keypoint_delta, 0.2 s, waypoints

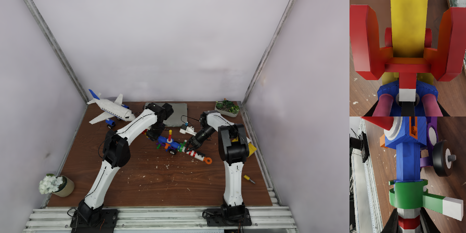R 73 818 435, -68 63 -36, 29 69 66, 28. L -109 819 518, -16 98 10, 44 -2 90, 52. Camera 896, 0 78 63, 100 -1 0

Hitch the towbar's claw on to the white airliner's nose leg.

R500496500504514513495493496 L499492499497498496506500515
